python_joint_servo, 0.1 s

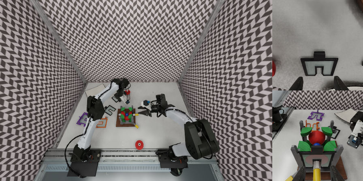R joints 14 87 46 -11 -67 -51, 272 -76 169, 2 96 -29, 100 -1 1, 35. L joints -28 144 137 -79 -15 106, 460 108 68, 17 17 -97, -72 70 0, 43. Camera -45 -55 799, 63 1 -77, 0 -100 -1
right.servo_j([0.243, 1.521, 0.808, -0.194, -1.178, -0.888])
right.gripper.move(0.035)
left.servo_j([-0.487, 2.518, 2.386, -1.374, -0.258, 1.856])
left.gripper.move(0.043)

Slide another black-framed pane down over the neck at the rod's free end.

left.servo_j([-0.484, 2.501, 2.300, -1.291, -0.254, 1.866])
left.gripper.move(0.044)
